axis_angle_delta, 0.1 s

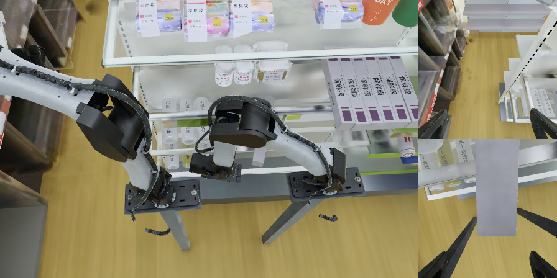R 139 46 55, 31 -5 -95, -21 -98 -2, 93. L 267 508 575, 84 1 -54, 1 -100 0, 93. Camera -256 122 1132, 44 -4 -90, -8 -100 0

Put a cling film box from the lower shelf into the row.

right position: 1.1 -1.2 -1.1; rotation: -0.49 -0.86 0.12 4.8
left position: 0.0 0.0 0.0
